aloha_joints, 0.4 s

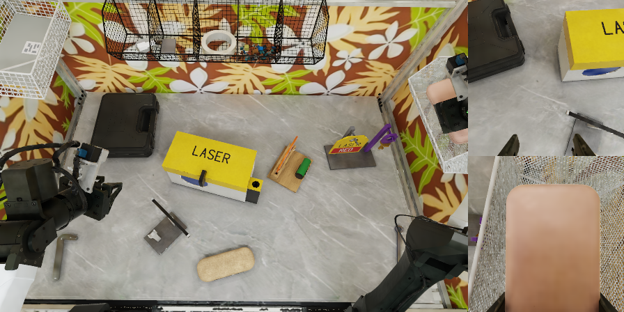R joints -23 123 153 -83 8 -39, 444 -515 327, 49 -36 -80, 11 -88 46, 67. L joints 4 61 60 -48 16 17, 295 277 239, 65 -24 -72, -34 -94 1, 44. Camera 66 -2 834, 46 -1 -89, 1 -100 1
[0.066, 1.066, 1.055, -0.837, 0.285, 0.299, 0.48, -0.401, 2.153, 2.676, -1.455, 0.144, -0.680, 0.72]

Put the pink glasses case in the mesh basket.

[0.066, 1.066, 1.055, -0.837, 0.285, 0.299, 0.47, -0.425, 2.190, 2.724, -1.482, 0.110, -0.677, 0.66]
